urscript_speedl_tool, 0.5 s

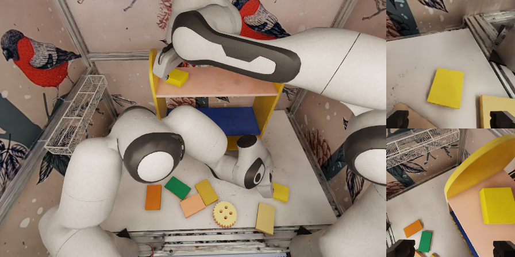R -71 352 552, -30 94 16, 49 0 87, 77. L 323 763 350, 52 85 -12, -22 0 -97, 78. Camera 894, -1 77 64, 100 1 0

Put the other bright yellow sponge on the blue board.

speedl(in_tool([0.000, 0.000, 0.000, 0.00, 0.00, 0.00]), a=5) # right
rq_move(0) # right
speedl(in_tool([0.004, -0.014, 0.064, -0.13, 0.17, 0.17]), a=5) # left
rq_move(0) # left
